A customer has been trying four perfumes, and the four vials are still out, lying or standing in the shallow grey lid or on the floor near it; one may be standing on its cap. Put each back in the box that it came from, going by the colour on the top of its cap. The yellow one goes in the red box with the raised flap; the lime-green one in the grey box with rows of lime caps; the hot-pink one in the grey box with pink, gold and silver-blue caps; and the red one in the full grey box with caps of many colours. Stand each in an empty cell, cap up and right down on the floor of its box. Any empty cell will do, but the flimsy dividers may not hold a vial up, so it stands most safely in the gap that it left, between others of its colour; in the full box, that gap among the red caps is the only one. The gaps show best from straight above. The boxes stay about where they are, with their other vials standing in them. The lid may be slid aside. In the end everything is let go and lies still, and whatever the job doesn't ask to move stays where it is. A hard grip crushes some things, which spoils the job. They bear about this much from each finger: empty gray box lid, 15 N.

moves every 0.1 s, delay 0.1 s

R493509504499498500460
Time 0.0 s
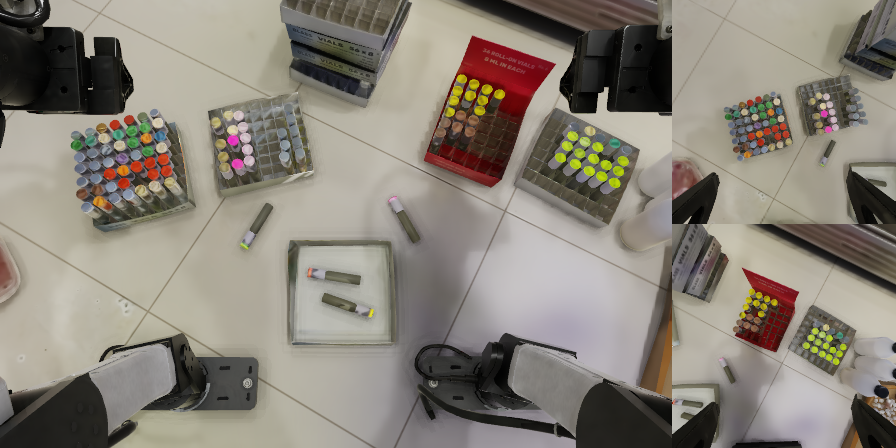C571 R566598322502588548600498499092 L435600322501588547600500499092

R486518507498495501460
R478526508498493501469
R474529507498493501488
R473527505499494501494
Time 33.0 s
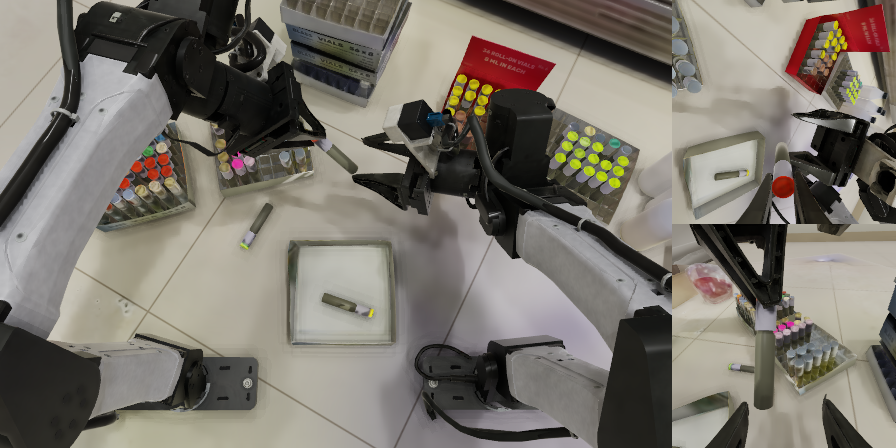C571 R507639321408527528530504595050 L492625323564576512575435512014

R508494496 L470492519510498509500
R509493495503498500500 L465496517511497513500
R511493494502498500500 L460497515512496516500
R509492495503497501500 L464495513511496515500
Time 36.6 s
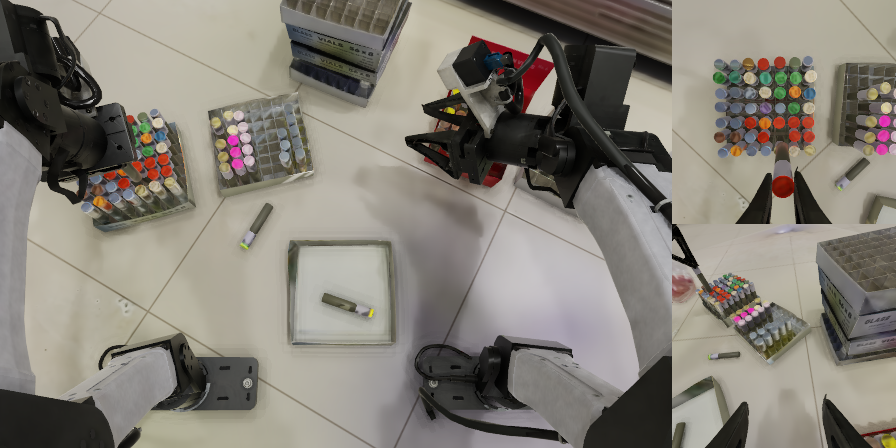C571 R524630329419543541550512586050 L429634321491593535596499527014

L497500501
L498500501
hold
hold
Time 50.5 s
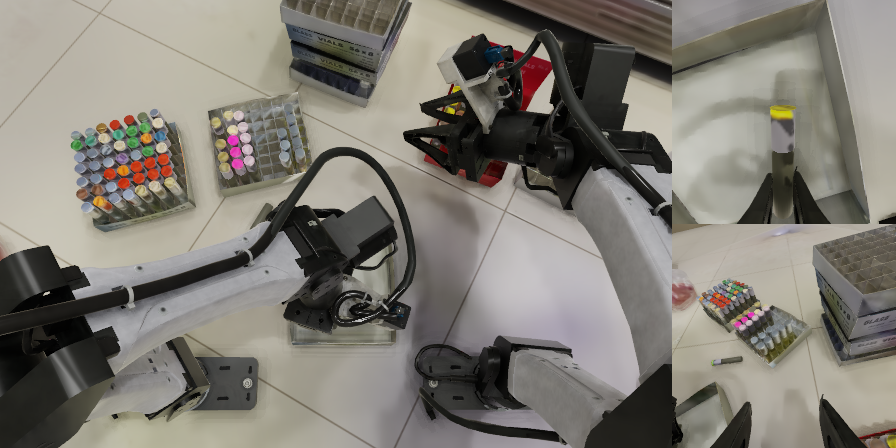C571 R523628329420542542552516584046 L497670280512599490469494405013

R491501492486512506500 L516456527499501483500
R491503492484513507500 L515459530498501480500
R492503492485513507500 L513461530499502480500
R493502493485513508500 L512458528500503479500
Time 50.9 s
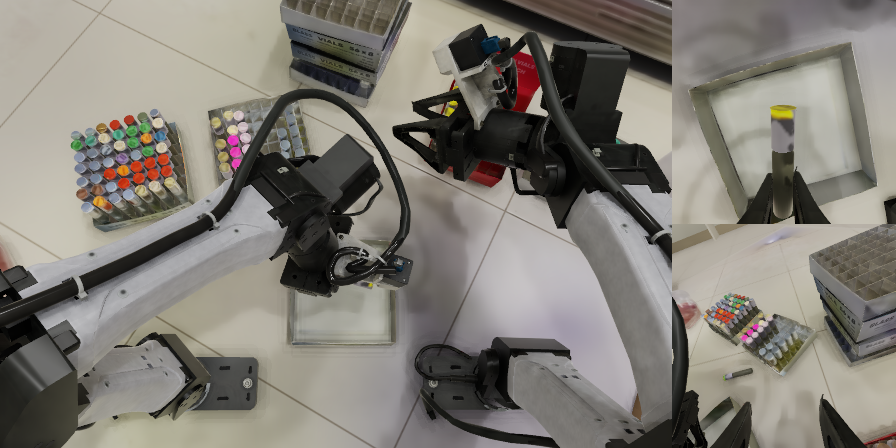C571 R519625328421541545558527577046 L499660289526596488473495404013

R493502493485514508500 L510456527501503478500
R493503493486513508500 L509457524502503479500
R494502493486514509500 L507454524504502478500
R494501493486514510500 L505452524505502478500
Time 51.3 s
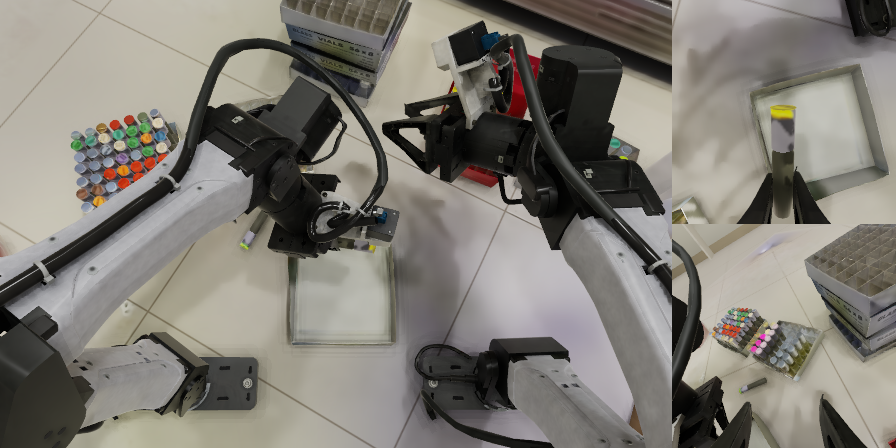C571 R516622326422540548562540567046 L499650298542590487475498403013

R495501493486513510500 L504452524506501478500
R495501494487513510500 L502456528505500479500
R495502494487513511500 L499460532504499479500
R495503494487513511500 L499465534503498480500
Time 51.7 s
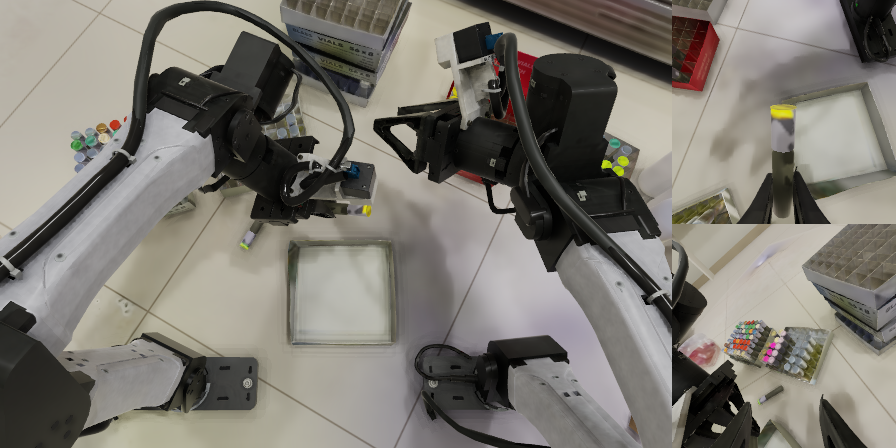C571 R513619324423537552564553556046 L497640307558581492479505402013

R498505496490510508500 L502476523502500485500
R496511499492508505500 L502484518500500488500
R493515500494507503500 L501488518500499490500
R492517500495506502500 L499491521500498491500
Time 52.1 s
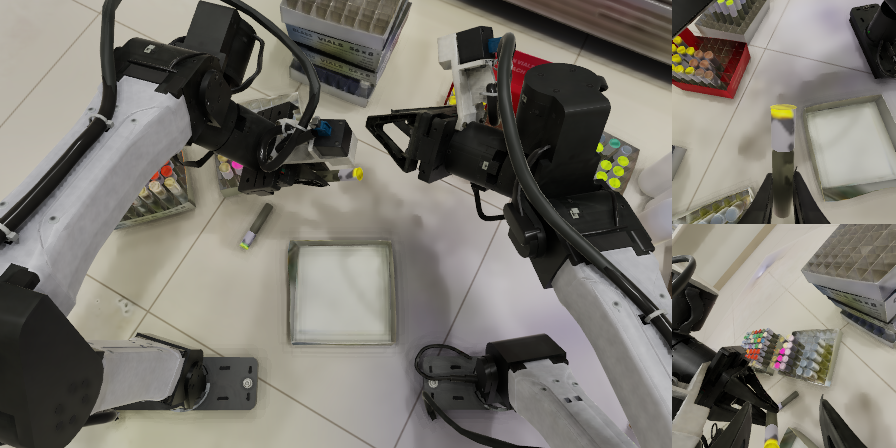C571 R511618323424535554562562548046 L495636314568573494484507402013

R494517500495506501500 L499491519500498492500
R496516501495506501500 L501490518501499493500
R497516501496505500500 L502489516502499494500
R498516501496505500500 L502489515502500494500
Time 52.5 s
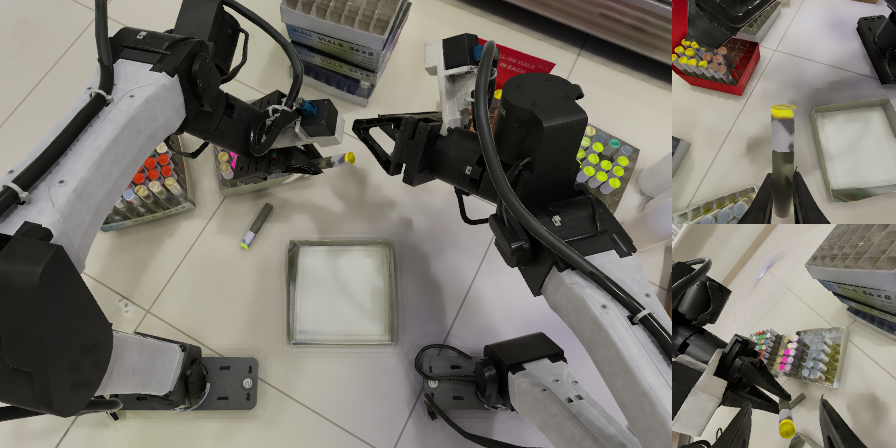C571 R507619323423534555561564546046 L493638319572569494488504401013

R498517501496504500500 L501489514502499494500
R498517501496504500500 L501490515502499495500
R497517500496504500500 L501490514502499495500
R499516500496504499500 L502490512503500496500
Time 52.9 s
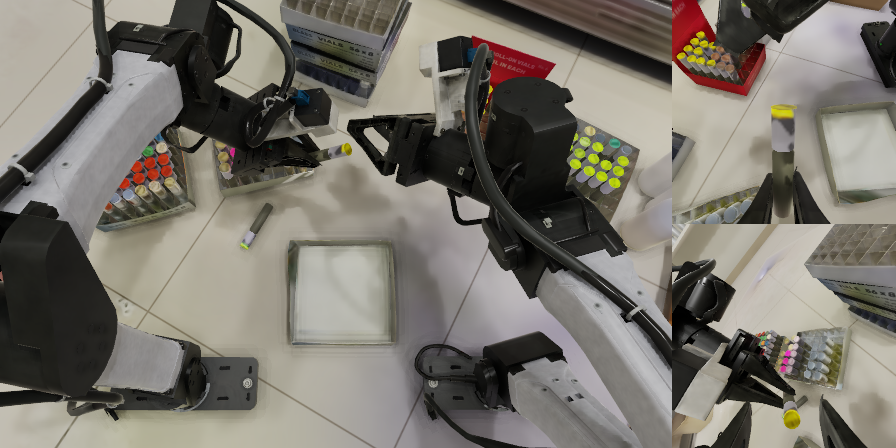C571 R506620323424533555561565545046 L492638321574567494490503401013

R501515500497504499500 L502489509503500496500
R502513500497503499500 L503489508504501497500
R502513500497503499500 L503489508504501497500
R501513500498503499500 L503489507504501497500
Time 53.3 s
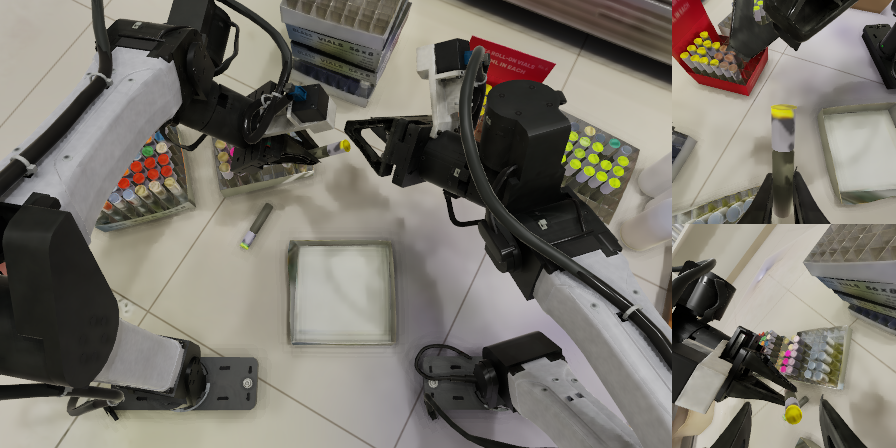C571 R506621323424533556561566544046 L492638322575566494490503400013

R501513500498503498500 L503489507503500497500
R502511500498502498500 L502491505502500497500
R502505500 L501495503
R501503500 L501498502
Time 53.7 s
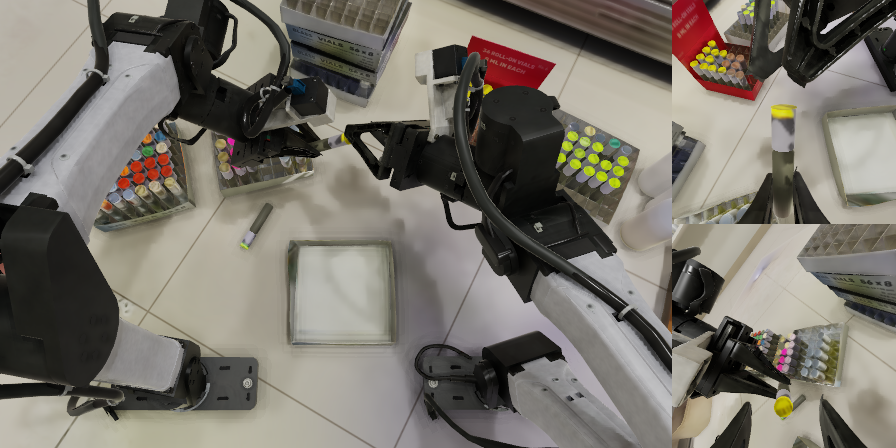C571 R506623323425535557562566542046 L493636324576565496490505401013

R501503499
R500502499
hold
hold
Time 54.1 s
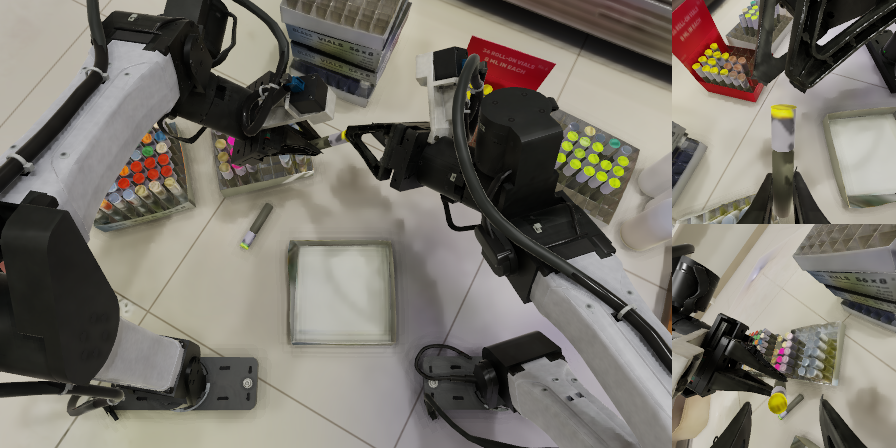C571 R506624323426536557563566541046 L493635324577564496490506401013

hold
R496500499
R493501499
R492503500
R492504501
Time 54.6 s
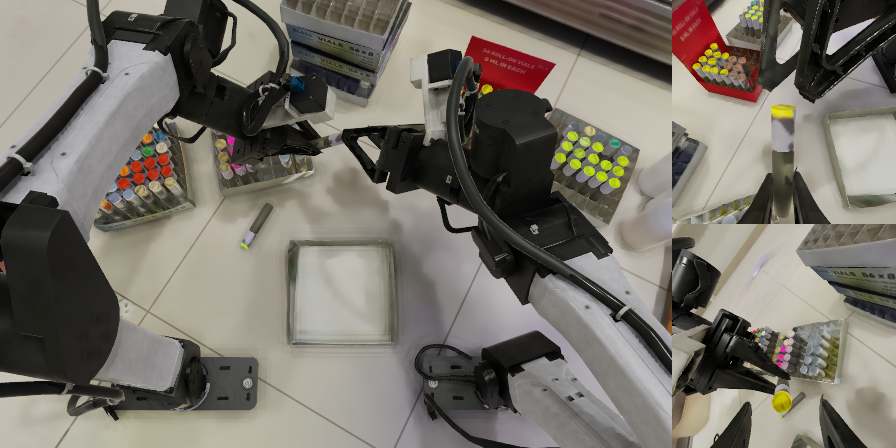C571 R504625323425536556563566542046 L493635324577564496490506401013

R493504502
R496502502
R497502503
R496503503
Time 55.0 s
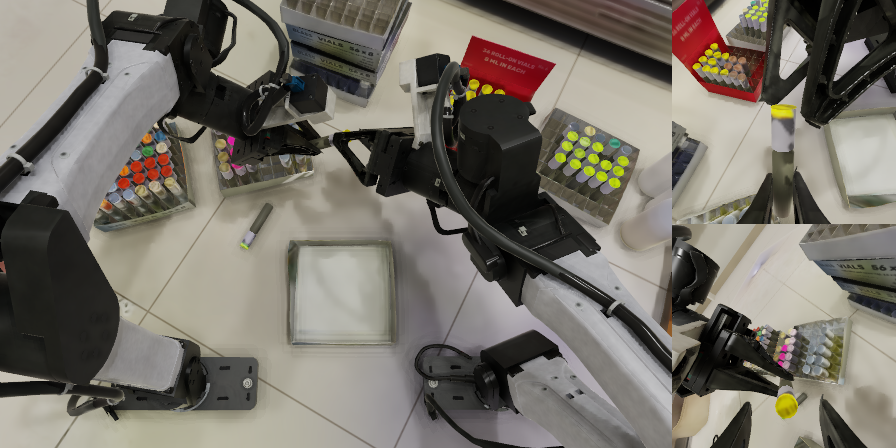C571 R502626322425536556563566542046 L493635324577564496490506401013

R495505503
R497504502
R499501502
R499499502
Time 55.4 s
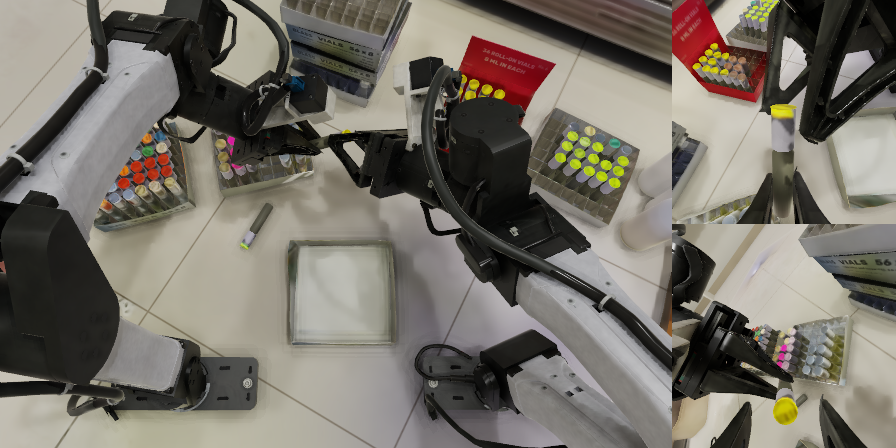C571 R501627323426537556563565541046 L493635324577564496490506401013

R499498502
R499498502
R500498502
hold
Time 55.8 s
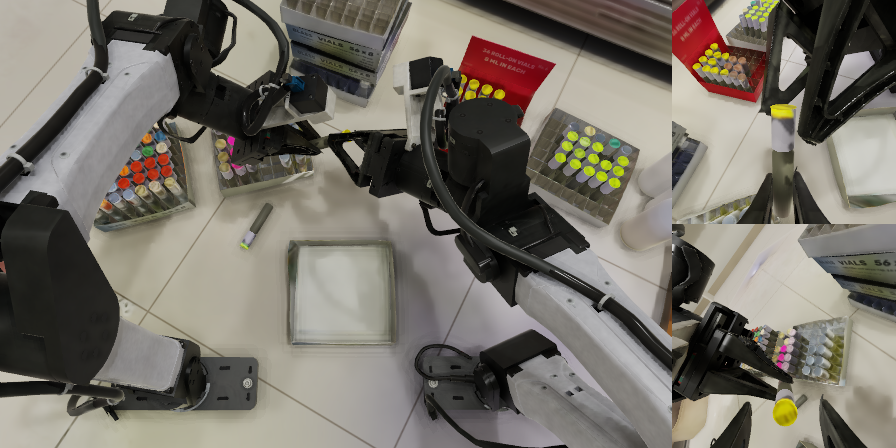C571 R501627323426536557563566541046 L493635324577564496490506401013

hold
hold
hold
R500500500500500501464
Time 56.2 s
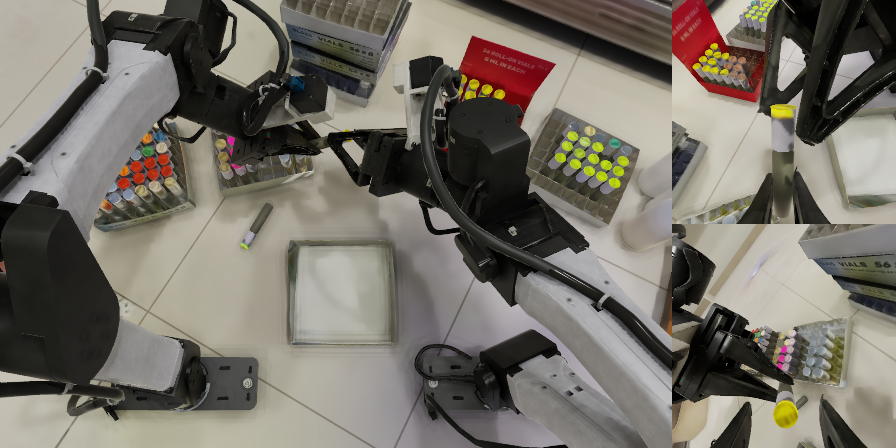C571 R501627323426536557563566541046 L493635324577564496490506401013

R500500500500500501464
R500501500499500500483
R500501499499500500495
R500500499500500500495
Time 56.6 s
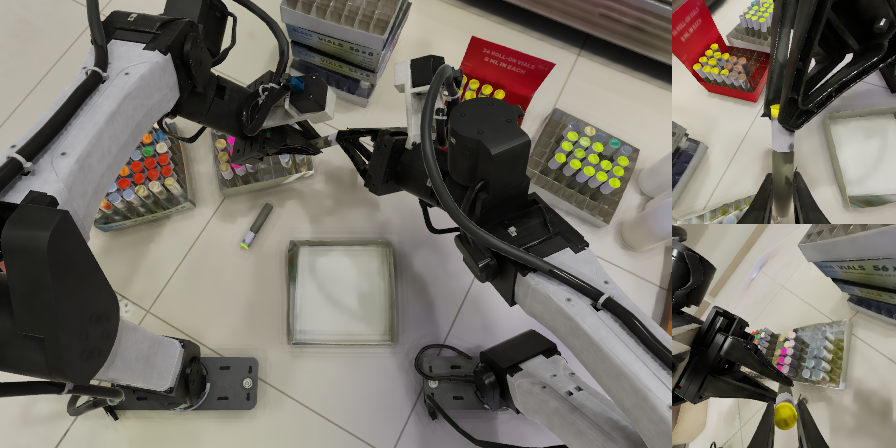C571 R501627323426535558563566541014 L493635324577564496490506401013

R500501499499500500495
R500501499499500500504
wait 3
L500500499500500501538
L500500499500500501538
R500498501 L499500500500500501521
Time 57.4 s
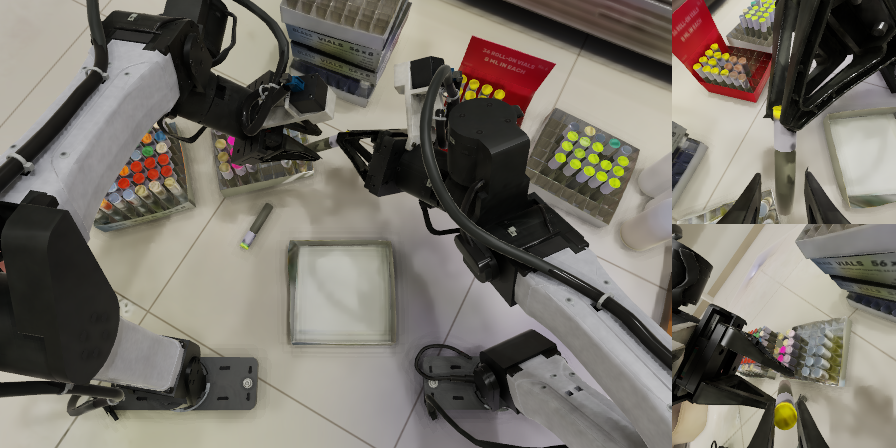C571 R501628323426536557564566540014 L493635324577564496490506401039

R500497501
R500498501
R499498501
R505493500 L492494500
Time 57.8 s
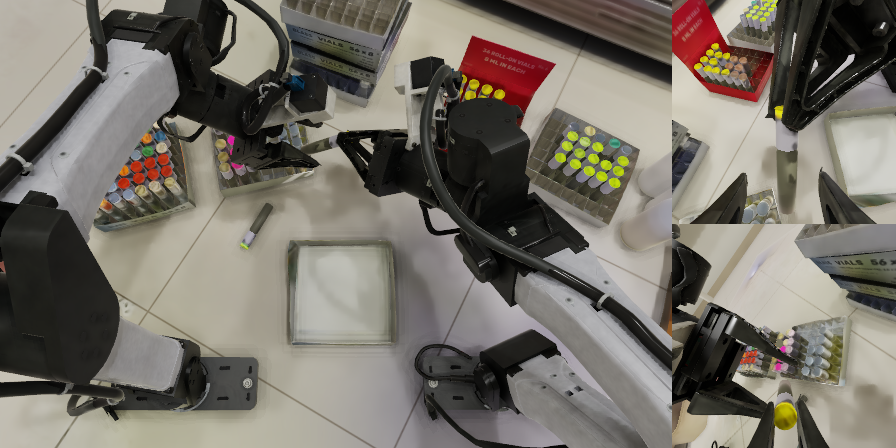C571 R501628323426537557564566540014 L493635325577564497490506401050

R510489499 L485488500
R516482502502500499500 L477487500500498502500
R521471507505501498500 L473490499499495505500
R520468516507502494500 L478501494497491509500
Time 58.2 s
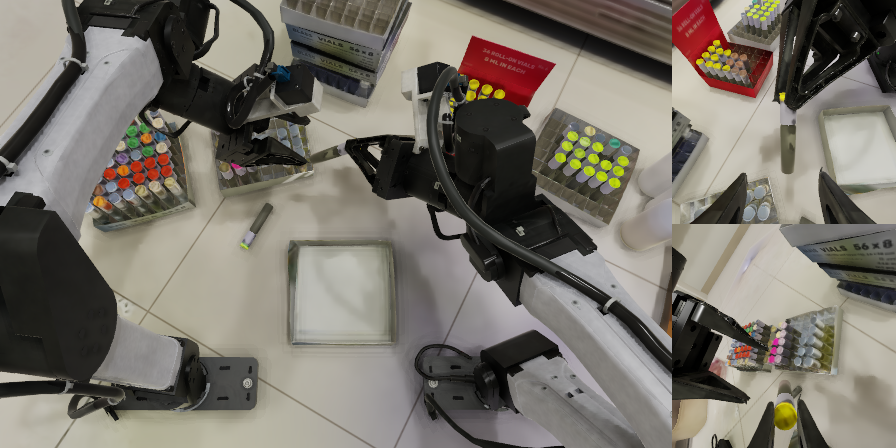C571 R504630322428542556566567534014 L488632324575565496493502400050

R519469522509503490500 L484509491497488512500
R518475527508504487500 L488515485494484513500
R521484530506505485500 L488522482490481514500
R524487531505506484500 L489526482489479514500
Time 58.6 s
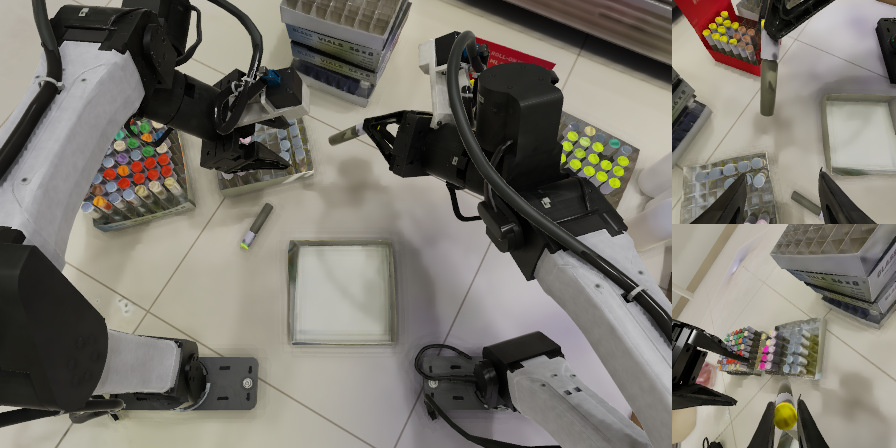C571 R509625327434548558572560533014 L483634322568573503504500400050

R526488531505506483500 L489527482489477514500
R526487530505506482500 L488526482490476512500
R527488529505506482500 L487525483491475512500
R528489528504505481500 L487524485492474510500
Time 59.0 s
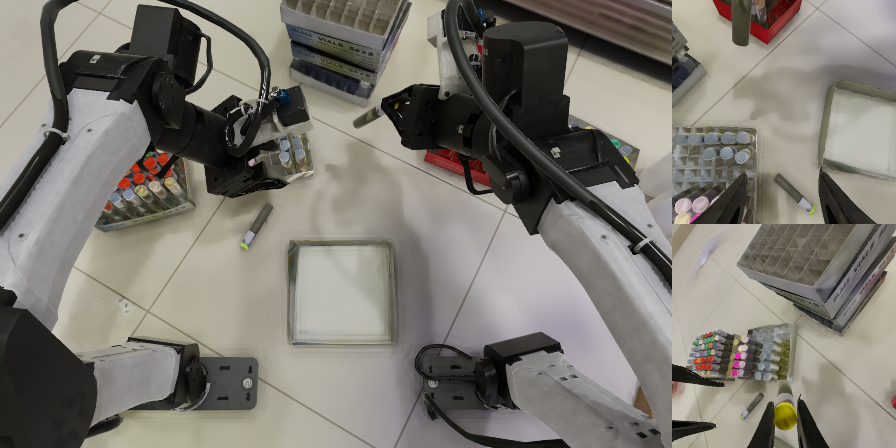C571 R516625334445559559583548529014 L480640319557581511525496403050

R530490527503505481500 L487524486493473510500
R530490526503504481500 L485524487494472508500
R531490524502503481500 L485524487495472507500
R531490523501503481500 L484523488496472506500
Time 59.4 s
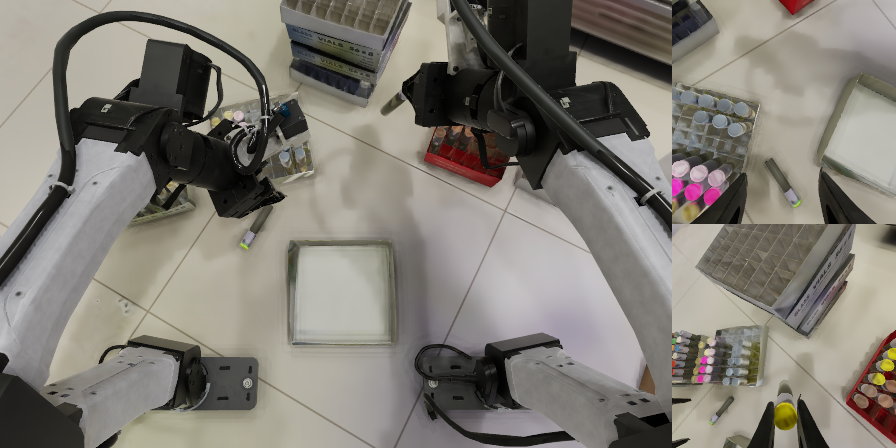C571 R523626340458569559591533525014 L477646316547586521548496412050

R532490522501502481500 L484522489497472505500
R533491521501501482500 L484522490498471504500
R533492519500501482500 L484522490499471503500
R535495518499500482500 L483522491499471502500
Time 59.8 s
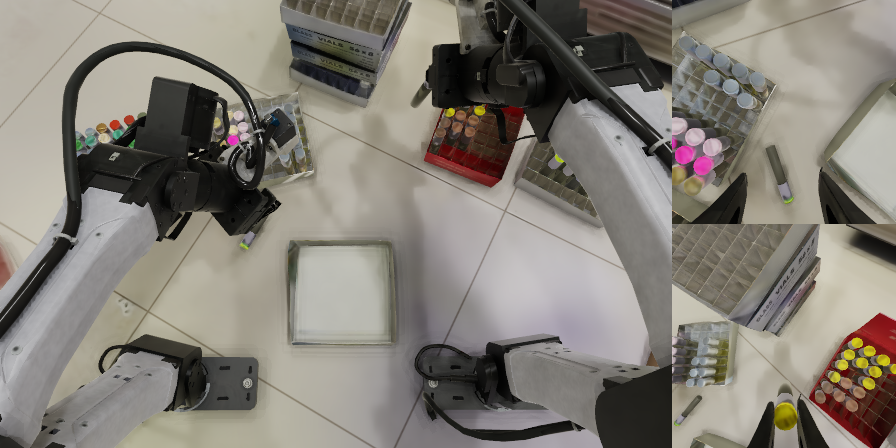C571 R531626345472578556596518523014 L474651314537587532568498427050

R537497518498500482500 L482523492500471501500
R535503517500500486500 L485529493500477501500
R529506515502500491500 L488533492499483501500
R523507511502500494500 L491533492498489501500
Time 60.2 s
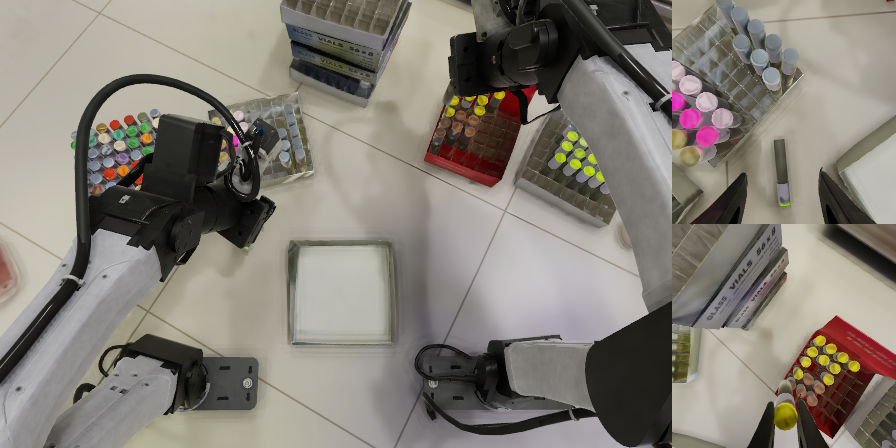C571 R539629349483584552597506522014 L470657314528586543584500445050

R518509508501499496500 L493529492498492502500
R515512505500499497500 L494524492497494502500
R512515502 L495519492497496502500
R510515501 L495514492497497502500
